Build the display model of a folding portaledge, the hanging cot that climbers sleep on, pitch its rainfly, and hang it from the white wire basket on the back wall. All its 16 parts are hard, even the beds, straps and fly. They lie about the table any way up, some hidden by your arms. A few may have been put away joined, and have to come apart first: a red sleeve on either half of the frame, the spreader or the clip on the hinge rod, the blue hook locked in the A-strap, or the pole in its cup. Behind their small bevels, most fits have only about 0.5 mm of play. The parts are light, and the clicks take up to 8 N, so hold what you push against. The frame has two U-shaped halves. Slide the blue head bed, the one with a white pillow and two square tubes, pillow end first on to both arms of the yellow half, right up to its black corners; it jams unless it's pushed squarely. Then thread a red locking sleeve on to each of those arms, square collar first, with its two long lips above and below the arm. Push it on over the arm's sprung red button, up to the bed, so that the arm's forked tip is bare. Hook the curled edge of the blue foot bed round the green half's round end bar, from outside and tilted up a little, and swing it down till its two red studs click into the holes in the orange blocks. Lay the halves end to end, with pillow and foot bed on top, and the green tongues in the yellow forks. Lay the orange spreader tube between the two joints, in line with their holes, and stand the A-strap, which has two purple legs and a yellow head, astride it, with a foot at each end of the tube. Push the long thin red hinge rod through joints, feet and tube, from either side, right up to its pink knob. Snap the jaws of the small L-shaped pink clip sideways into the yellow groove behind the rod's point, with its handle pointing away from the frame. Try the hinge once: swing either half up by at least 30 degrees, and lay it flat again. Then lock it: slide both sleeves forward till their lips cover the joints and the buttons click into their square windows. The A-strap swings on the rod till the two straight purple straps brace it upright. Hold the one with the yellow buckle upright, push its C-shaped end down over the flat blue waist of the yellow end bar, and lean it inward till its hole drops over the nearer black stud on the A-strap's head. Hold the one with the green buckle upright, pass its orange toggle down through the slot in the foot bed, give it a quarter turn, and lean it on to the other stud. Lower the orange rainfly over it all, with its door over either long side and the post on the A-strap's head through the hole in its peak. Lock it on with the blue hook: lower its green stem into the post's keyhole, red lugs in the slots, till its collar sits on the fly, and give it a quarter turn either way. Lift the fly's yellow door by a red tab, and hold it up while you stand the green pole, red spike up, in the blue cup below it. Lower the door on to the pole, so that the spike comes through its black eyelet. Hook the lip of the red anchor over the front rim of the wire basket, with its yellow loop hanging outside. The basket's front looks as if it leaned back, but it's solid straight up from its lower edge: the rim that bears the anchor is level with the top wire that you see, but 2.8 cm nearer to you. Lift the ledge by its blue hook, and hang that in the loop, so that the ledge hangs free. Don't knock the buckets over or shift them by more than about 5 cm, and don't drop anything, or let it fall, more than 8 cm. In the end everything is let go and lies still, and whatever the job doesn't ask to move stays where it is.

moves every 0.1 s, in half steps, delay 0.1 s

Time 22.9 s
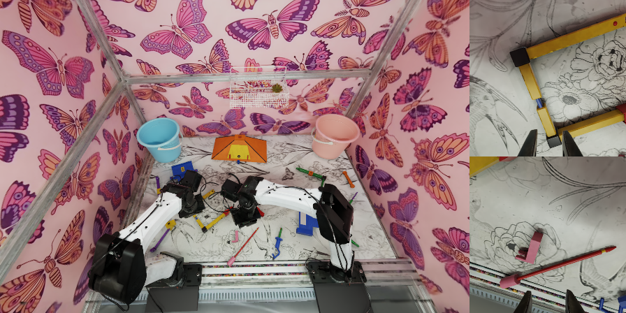C551 R505696322488598484593517532026 L455697339499598522591492540020

R503474518517452538500 L490544479481442509500
R501474516517452538500 L489530484488456510500
R499474516515450538500 L486516488494472509500
R495474517515450538500 L484506493498484511500
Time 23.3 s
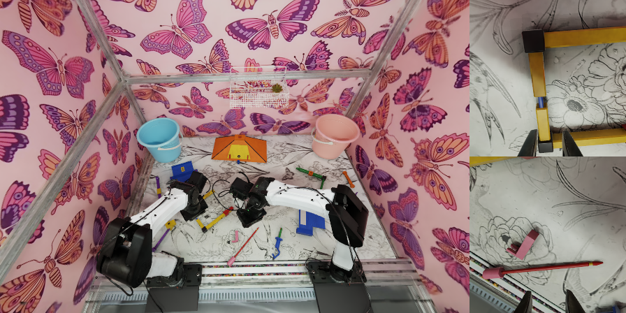C551 R508695323479597486581525553026 L455703338496599513579496561020

R495474517515450538500 L484506493498490511500
R491474518515450538500 L484506493498492511500
R489474518515448538500 L484506493498494511500
R483472519515448538500 L486506492498496511500
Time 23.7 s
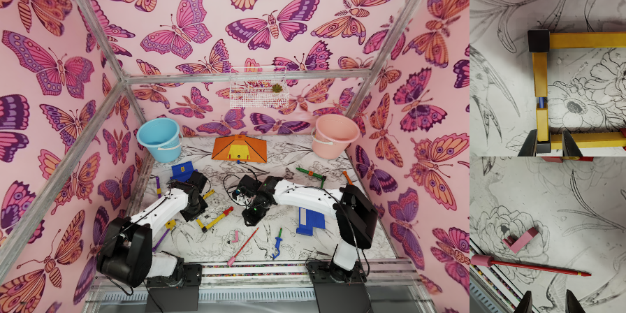C551 R510695325471595485563530572026 L454703338495599513576496564020

R483472519515448538500 L488506492497498509500
R481472520515448538500 L492506491497500505500
R479472520515448538500 L495504493
R476474523515448538500 L497504492
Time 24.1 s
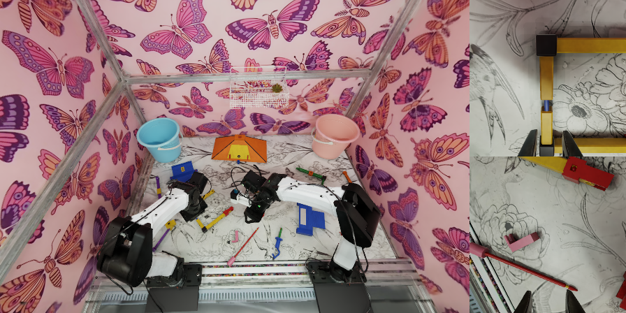C551 R509695328463591483540532586026 L453703338491599513576498565020

R474478523515448536500 L499504494
R468480526513448536500 L499504496
R463482529513448536500 L499504496
R457480534513448536500 L499504496
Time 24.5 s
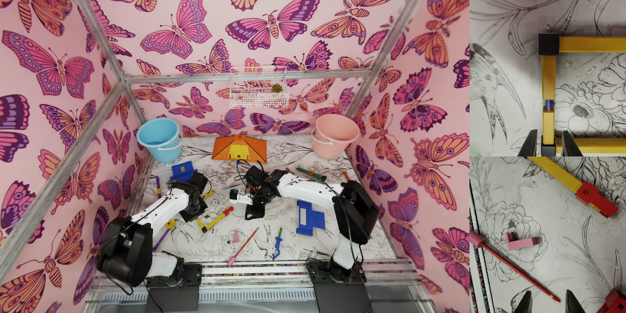C551 R507694331457588479514530594026 L453703337491599512576499565020

R457478534513448536500
R457476532513448536500
R461478529510450535500
R464480525508450533500
